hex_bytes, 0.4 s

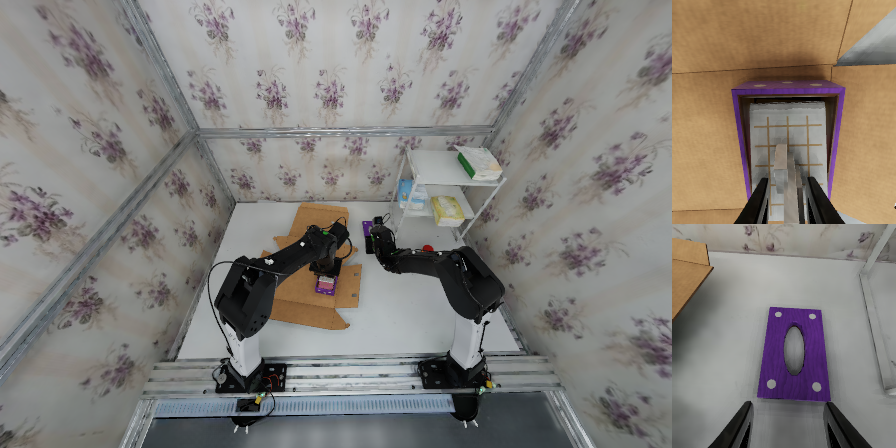R 167 732 534, -5 56 82, 100 -2 7, 51. L -29 719 361, 3 100 9, 98 -1 -22, 26. Camera 788, 0 77 64, 100 -1 0

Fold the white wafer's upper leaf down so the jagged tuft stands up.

8008008008037FF7F77267A97FD90880A804806B84
